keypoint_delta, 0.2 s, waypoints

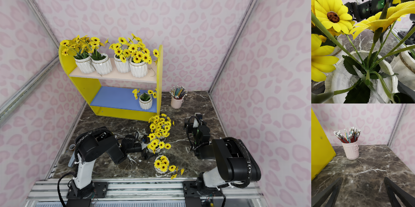R 253 687 421, 1 25 97, 100 1 -1, 94. L -5 761 268, 94 28 18, 19 -1 -98, 93. Camera 799, 0 77 64, 100 0 0

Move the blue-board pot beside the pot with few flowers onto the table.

R500500500 L472488499502500496499503504
